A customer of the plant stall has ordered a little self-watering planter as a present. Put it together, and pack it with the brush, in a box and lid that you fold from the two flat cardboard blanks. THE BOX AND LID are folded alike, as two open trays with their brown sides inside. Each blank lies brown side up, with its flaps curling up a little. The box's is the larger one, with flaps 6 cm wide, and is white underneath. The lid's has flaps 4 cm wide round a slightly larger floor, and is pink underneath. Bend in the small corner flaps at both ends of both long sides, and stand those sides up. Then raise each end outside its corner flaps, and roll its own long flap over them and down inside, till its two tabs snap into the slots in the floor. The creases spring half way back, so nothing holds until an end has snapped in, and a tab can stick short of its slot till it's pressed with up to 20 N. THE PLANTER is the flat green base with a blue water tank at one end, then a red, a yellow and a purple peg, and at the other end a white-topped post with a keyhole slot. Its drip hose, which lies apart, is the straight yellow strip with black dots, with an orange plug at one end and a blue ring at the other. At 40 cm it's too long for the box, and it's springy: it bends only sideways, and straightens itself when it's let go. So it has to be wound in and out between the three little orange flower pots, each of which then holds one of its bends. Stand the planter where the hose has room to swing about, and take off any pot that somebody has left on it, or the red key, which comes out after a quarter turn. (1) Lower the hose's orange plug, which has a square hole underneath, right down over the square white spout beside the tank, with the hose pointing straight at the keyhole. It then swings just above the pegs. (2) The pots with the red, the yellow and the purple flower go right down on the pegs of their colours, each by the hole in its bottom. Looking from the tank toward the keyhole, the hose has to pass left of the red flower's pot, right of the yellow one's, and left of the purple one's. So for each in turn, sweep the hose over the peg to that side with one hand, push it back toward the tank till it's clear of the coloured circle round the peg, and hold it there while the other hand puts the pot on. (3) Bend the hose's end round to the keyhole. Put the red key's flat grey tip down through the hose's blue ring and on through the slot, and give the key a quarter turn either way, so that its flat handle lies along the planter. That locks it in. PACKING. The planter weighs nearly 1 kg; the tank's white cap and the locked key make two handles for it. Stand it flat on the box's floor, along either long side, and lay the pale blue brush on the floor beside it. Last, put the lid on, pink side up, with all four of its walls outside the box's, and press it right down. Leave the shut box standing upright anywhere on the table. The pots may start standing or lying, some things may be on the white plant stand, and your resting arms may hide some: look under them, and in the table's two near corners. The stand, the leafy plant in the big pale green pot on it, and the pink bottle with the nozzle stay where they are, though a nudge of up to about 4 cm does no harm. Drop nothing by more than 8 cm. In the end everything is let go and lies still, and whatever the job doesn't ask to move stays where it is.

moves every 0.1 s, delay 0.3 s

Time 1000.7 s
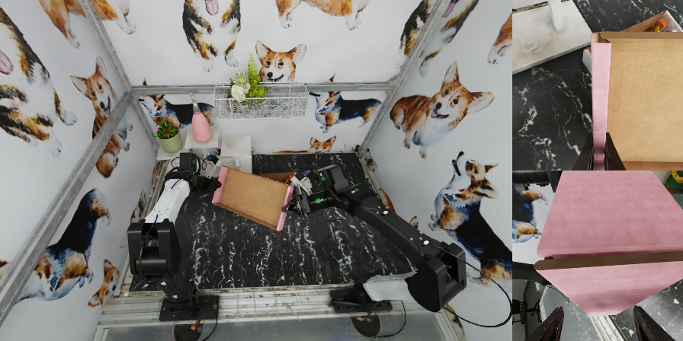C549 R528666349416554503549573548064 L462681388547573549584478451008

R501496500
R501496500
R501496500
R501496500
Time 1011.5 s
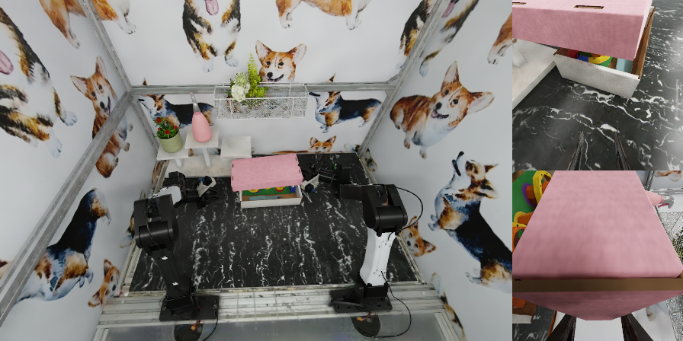C549 R549684415412511547491401507041 L457702389579547538543501410029

R501513497496500500490
R501513497496500500504
R501513497496500500500
R501513497496500500490
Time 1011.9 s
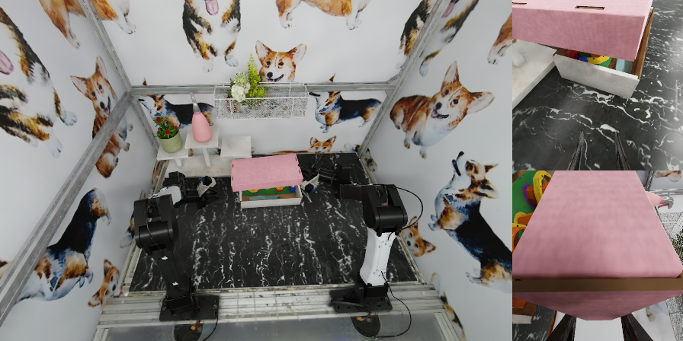C549 R549684415412511547491401507041 L457702389580547538543500410029

R501513497496500500490
R501512497496500500504
R501510498497500500500
R500507499498500500490
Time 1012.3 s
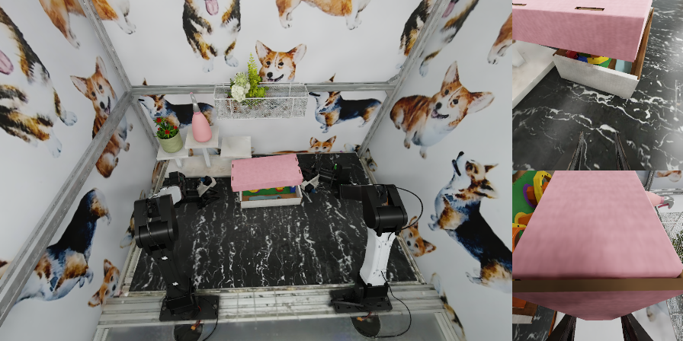C549 R549685415412511547491401507041 L457702389580547538543500410029

R500504499
R500504499499500500504
R500504499
R500503499
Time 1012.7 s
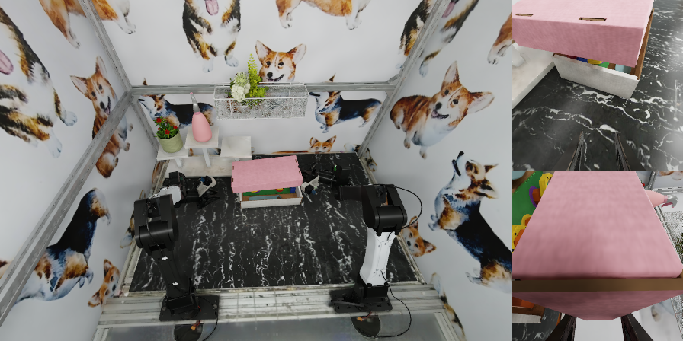C549 R550686415412512546491401509041 L457702389580547538543500410029

R500503499499500500490
R500503500
R500509500499500500504
R500515500
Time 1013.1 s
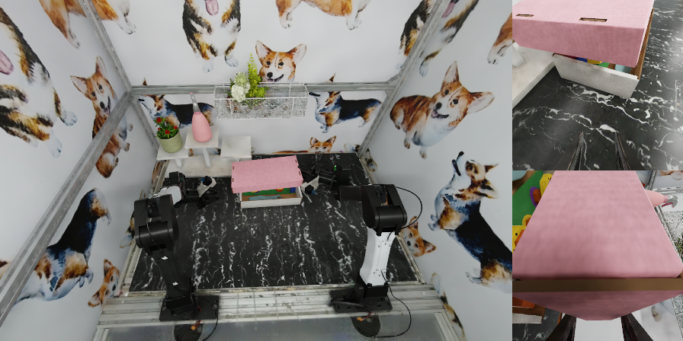C549 R550687415412512546491401509041 L457702389580547538543500410029

R500521500499500499500
R500523500499500498490
R500521501
R500519501501500498504
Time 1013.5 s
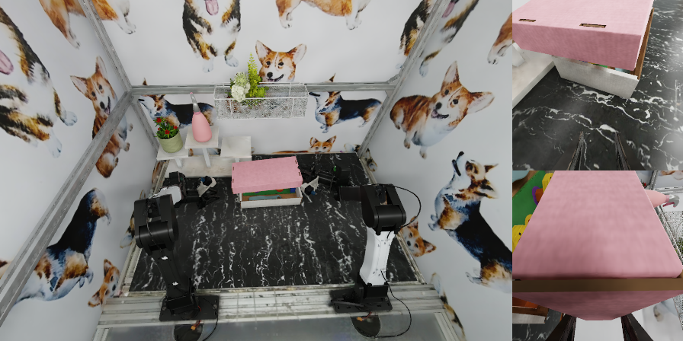C549 R550689415412512546491401510041 L457702389580547538543500410029

R502517500
R504515498
R506509497502500499490
R508505495502499499490
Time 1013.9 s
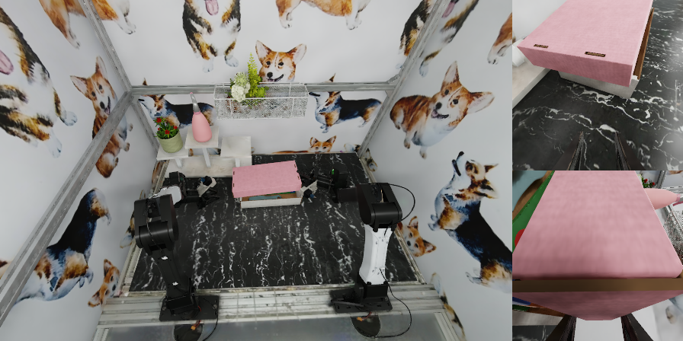C549 R550696415412514546490401511041 L457702389580547538543500410029

R508502494503498499504
R509503493502498499500
R509502492502497499490
R508501492503497499490
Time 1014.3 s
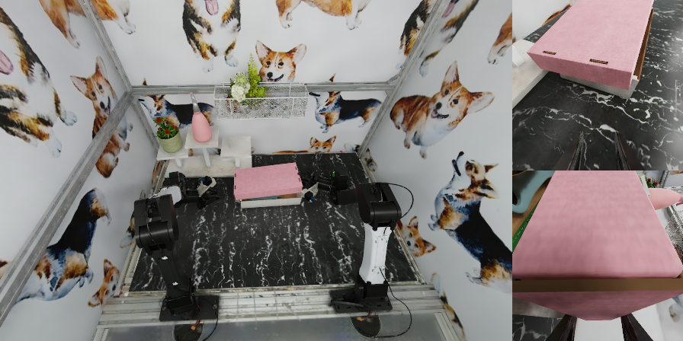C549 R552698414412514546489401511041 L457702389580547538543500410029

R505500493503497499504
R502500495502498499500
R501499496502498498490
R501499496502498498490
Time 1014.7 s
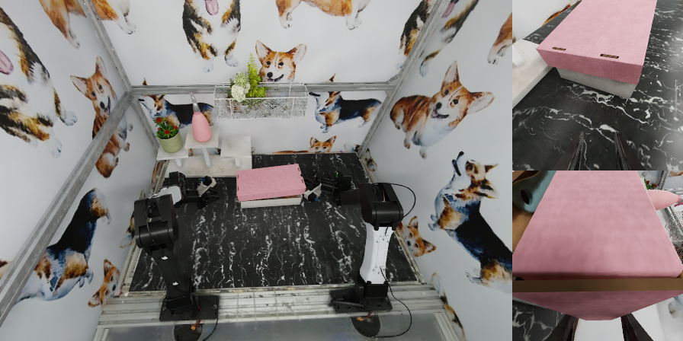C549 R555699413412514545490401510041 L457702389580547538543500410029

R501499496502498499504
R500499496502498499500
R501499496502498499490
R500499496502498499490
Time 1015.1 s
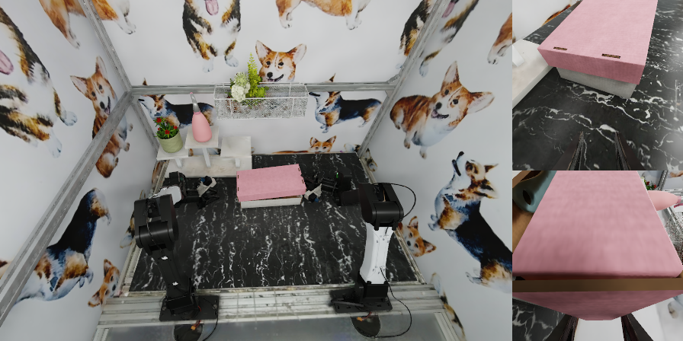C549 R555699412412514545489401510041 L457702389580547538543500410029

R500499496502498499504
R500499496
R500499496502498499490
R501499496
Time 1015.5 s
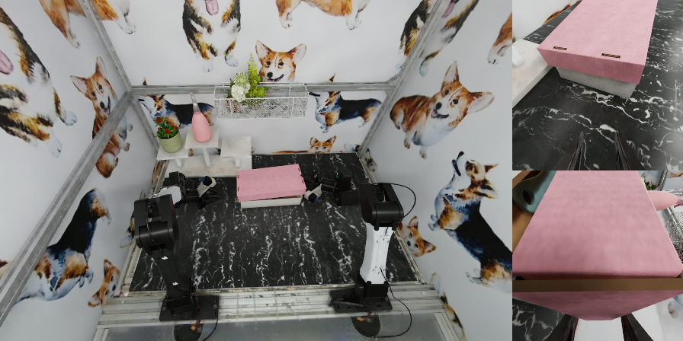C549 R555699412412514545489401510041 L457703389580547538543500410029

R501499496502498499504
R500499497
R500499497502499499490
R500499497
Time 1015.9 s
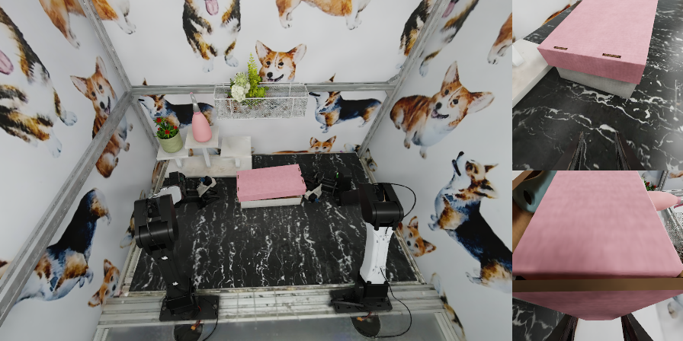C549 R555699412412514545489401510041 L457703389580547538543500410029

R500499497502499499504
R500499497
R500499497501499499490
R500499497
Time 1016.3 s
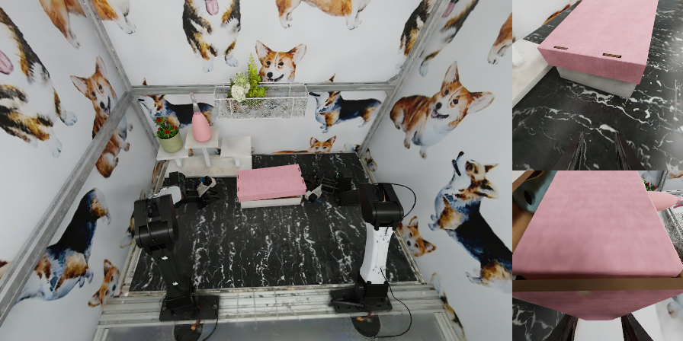C549 R555699412412514545489401509041 L457703389580547538543500410029

R500497500500500499504
R500496501
R500496501499500500490
R500496501
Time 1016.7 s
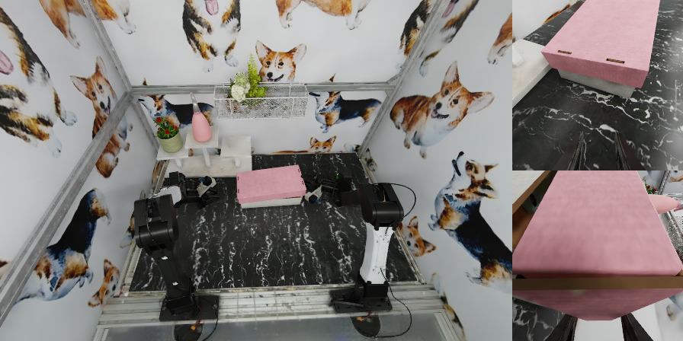C549 R555700411411514544488401508041 L457703389580547538543500410029

R500495501499500501504
R500495501
R501499501503501501490
R502502500506501502490
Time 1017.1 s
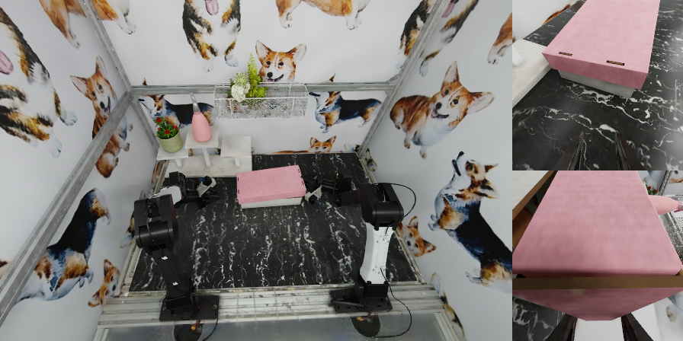C549 R555700411411514544488401507041 L457703389580547538543500410029

R502505500505502502504
R502508502501502502500
R502511502498502502490
R502512503496502502490
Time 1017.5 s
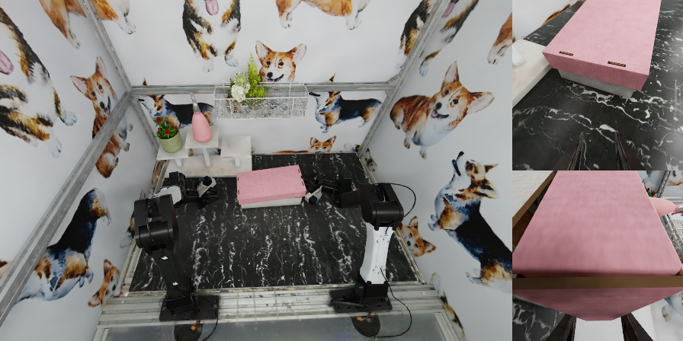C549 R555700411411512544488401503041 L457703389580547538543500410029

R502514502494502502504
R502516502493503502500
R502514502493503501490
R502512502494502501490
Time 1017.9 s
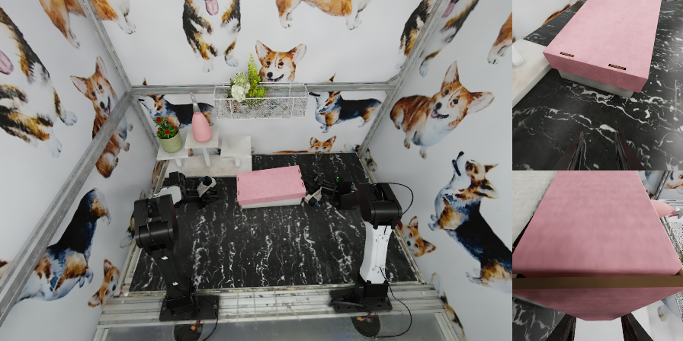C549 R555701410411511545488401500041 L457703389580547538543500410029

R502512502493502501504
R502512502493503501500
R502512502493503501490
R502512502493503501490
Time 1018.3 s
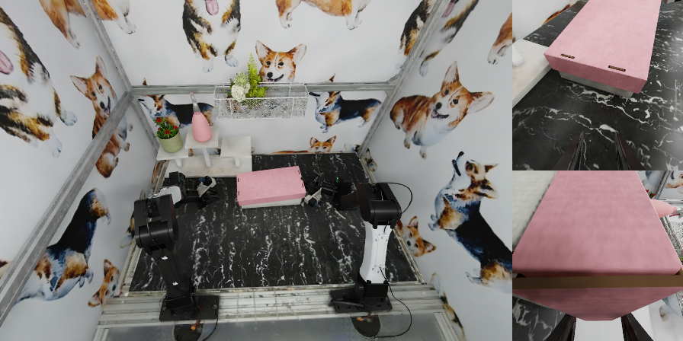C549 R555702410411511545488401500041 L457703389580547538543500410029

R502512502493502501504
R502512502493502501500
R502512502494502501490
R502512502494502501490
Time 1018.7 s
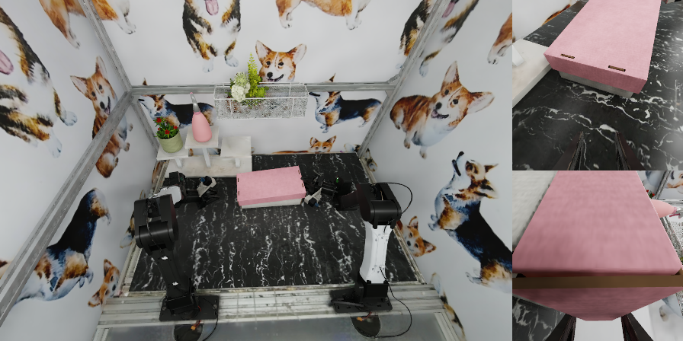C549 R555702410411511545488401500041 L457703389580547538543500410029

R502512502494502501504
R502511502494502501500
R502511502494502501490
R502509502494502501490
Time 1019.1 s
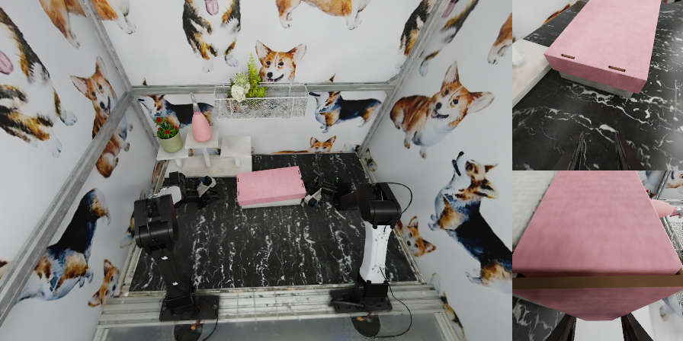C549 R555702410411511545488401501041 L457703389580547538543500410029

R502507502495502501504
R502507502495502501500
R502507503495502501490
R502507502495502501490
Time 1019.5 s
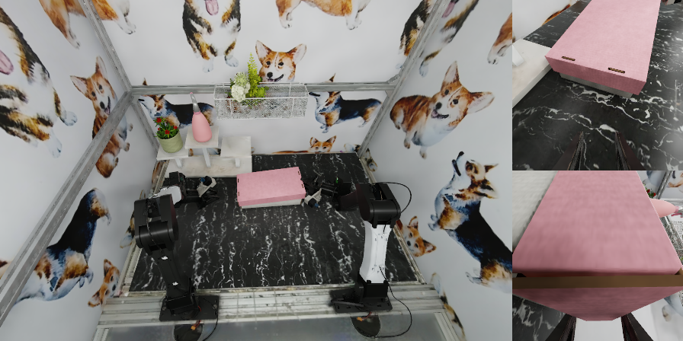C549 R555703410411511545488401502041 L457703389580547538543500410029

R502507502495502501504
R502506502495502501500
R502506502495502501490
R502507502495502501490
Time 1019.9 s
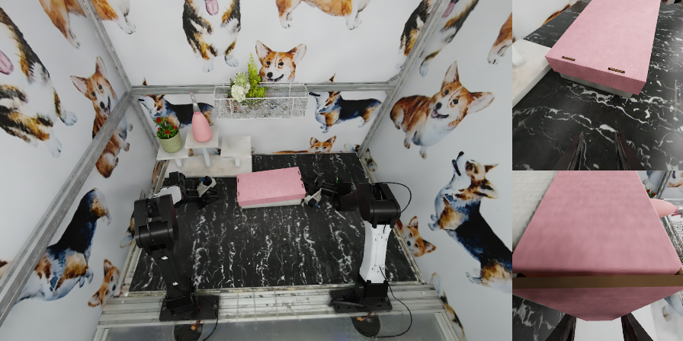C549 R555703410411511545488401502041 L457703389580547538543500410029

R502506502495502501504
R502507502495502501500
R502506502495502501490
R501503502495502501514 L508482503498498502500
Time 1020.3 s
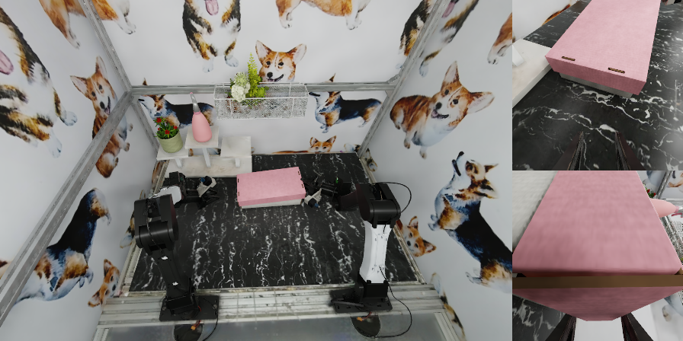C549 R555703410411511545488401502041 L457703389580547538543500410029

R499500501495502501510 L516464506497497503500
R504499498495502501506 L536465513495493508500
R509495496497502501500 L548467523496489513500
R515490494 L555478529495485517500
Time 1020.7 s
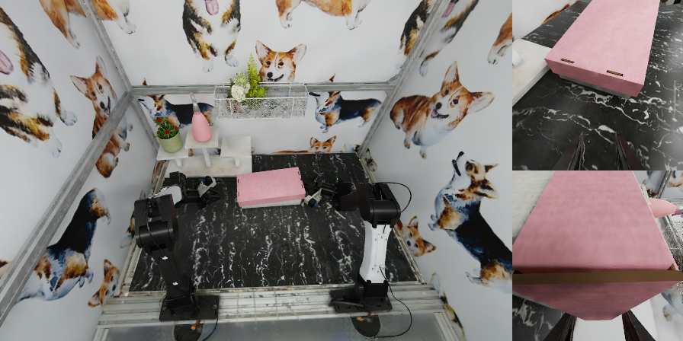C549 R555704410411512545488401503047 L459702388580547537543498410029

R518483493 L553487536494481518500
R519470492 L548490540494477518500
R519461490504499501500 L546492543494476518500
R519456489503499501500 L545499541493475518500
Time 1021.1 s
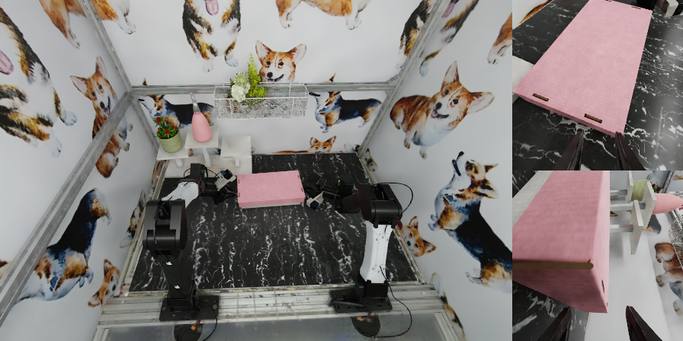C549 R559707408412514546489401509050 L479697390575559532543493410029

R519458488 L543503538491475519500
R518461487 L538504531491477518500
R518464486 L533502528492478517500
R511474489 L518509520494481514500
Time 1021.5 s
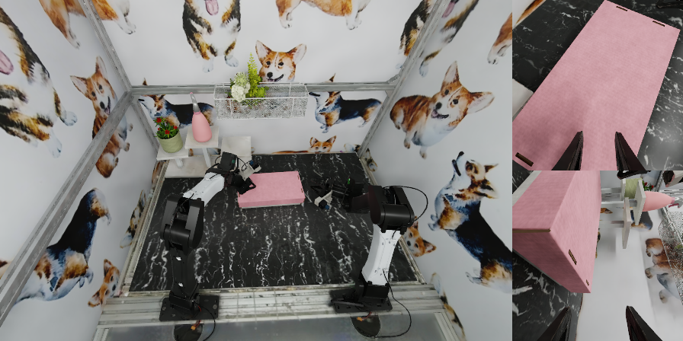C549 R567699405413513547489401507050 L500695400560572536555495417029

R503483492 L506517516496484511500
R497491495 L492524509497487509500
R495492497 L489524509499490506500
R496491499 L489518508501492505500
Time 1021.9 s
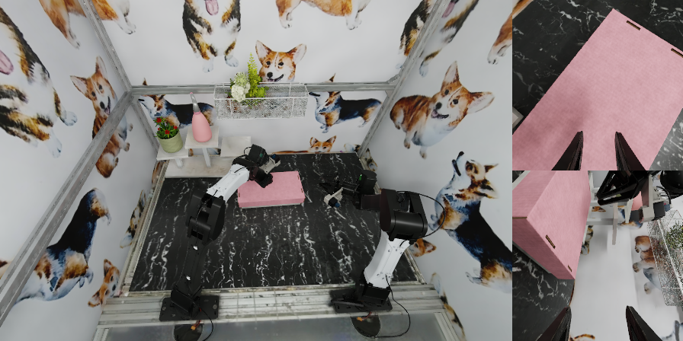C549 R574690402413512548490401506050 L516697406546581536565496424029

R496490499 L490516505501494505500
R496490499 L491515505500495505500
R496489500 L492516505500496504500
R496489500 L490522502498496505500
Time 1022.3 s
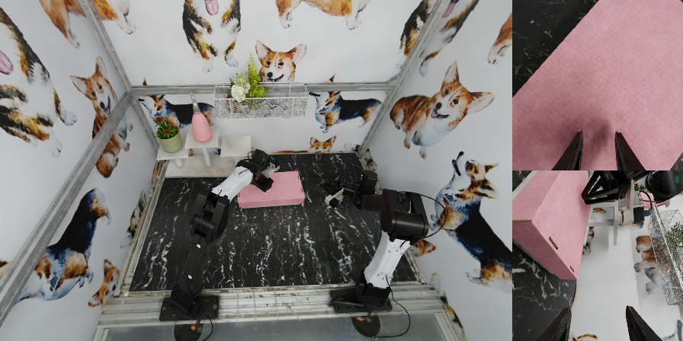C549 R574691402413513547490401508050 L514706405539586532570495429029

R496489500 L489527499497496506500
R496489500 L487533496495496507500
R496489500 L485539494494496509500
R496489500 L483545490492496510500
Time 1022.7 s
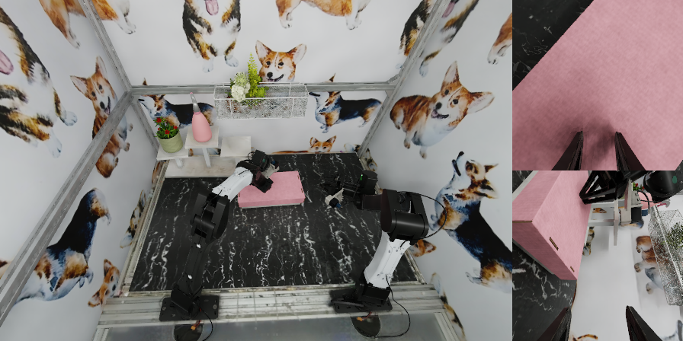C549 R574691402413513547490401508050 L514706405538586533570496429029

R496490500 L481550487490496511500
R497494500 L482550487489496511500
R499498501 L482549487489496511500
L482549487490496510500
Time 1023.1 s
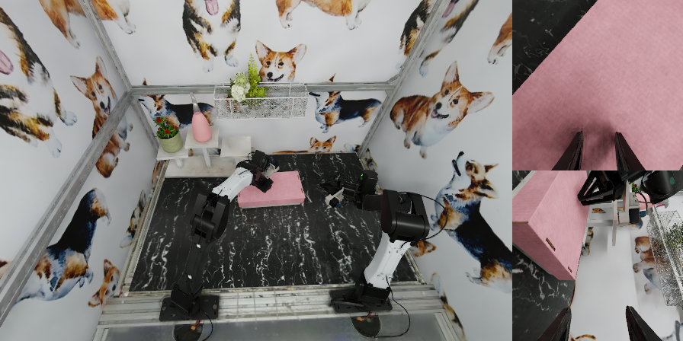C549 R574689401413512547490401507050 L514706406539586534570496429029

L482549488490496510500
L482549487490496510500
L482549487489496511500
L482549487489496511500
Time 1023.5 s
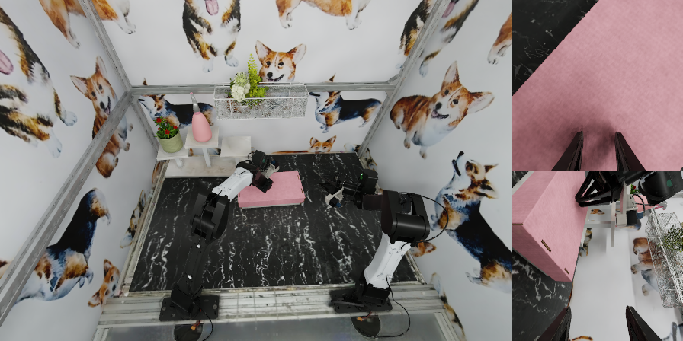C549 R573688401412512547490401506050 L514706406539585534570496429029

L482549487489496511500
R501498496490508502500 L484536490491496509500
R502497490480516503500 L486523494493496508500
R503497484472524504500 L488511497495496507500
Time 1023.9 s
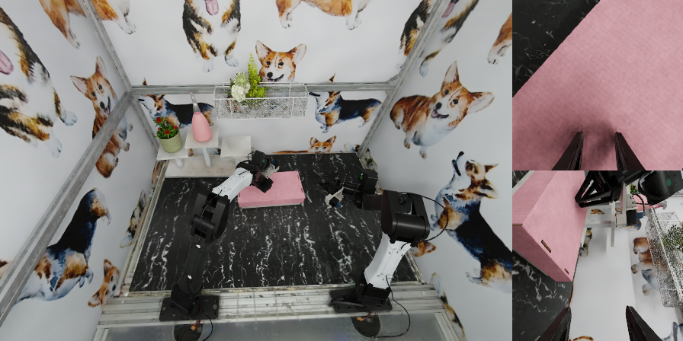C549 R573688401412512547490401507050 L514706406539585534570496429029

R505498484468528505500 L490499501497496506500
R508505486464530506500 L492487504500496504500
R510512487461532506500 L495476508503496502500
R511517485459533506500 L493465510506496500500
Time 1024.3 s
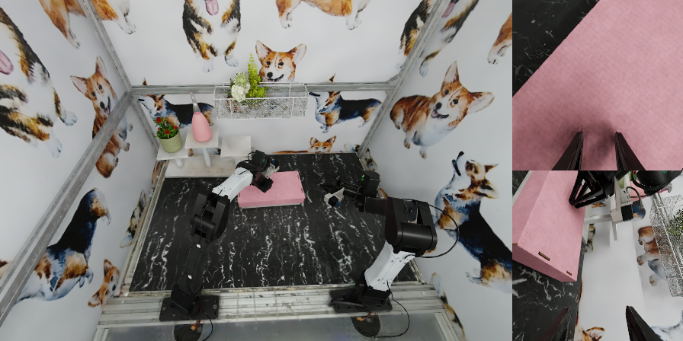C549 R573684397418518555494403523050 L514706406539586534570496429029

R512518483458533506500 L490455511509495499500
R513520481457533507500 L475457499507494500500
R514520480457534506500 L460456489507492501500
R514515481458534506500 L448457481506491501500
